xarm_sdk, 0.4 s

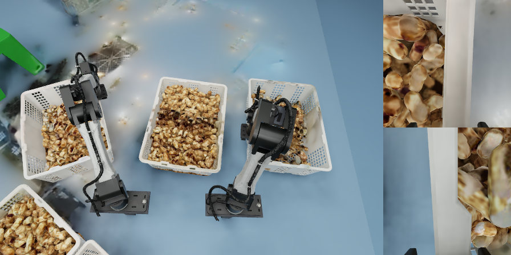R 312 -318 155, 17 -13 -98, -10 -99 11, 48. L 517 440 137, 30 25 -92, 43 -89 -11, 47. Camera -162 -36 1075, 49 -1 -87, 3 -100 2
right.set_servo_cartesian([312.2, -317.6, 155.4, 173.4, -10.2, -4.7])
right.set_gripper_position(434)
left.set_servo_cartesian([517.3, 439.5, 136.7, -173.4, -22.1, 23.4])
left.set_gripper_position(426)

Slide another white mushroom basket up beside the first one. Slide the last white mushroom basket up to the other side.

right.set_servo_cartesian([312.2, -317.0, 148.2, 173.9, -9.6, -4.8])
right.set_gripper_position(286)
left.set_servo_cartesian([520.4, 439.4, 137.5, -173.5, -23.6, 22.9])
left.set_gripper_position(292)
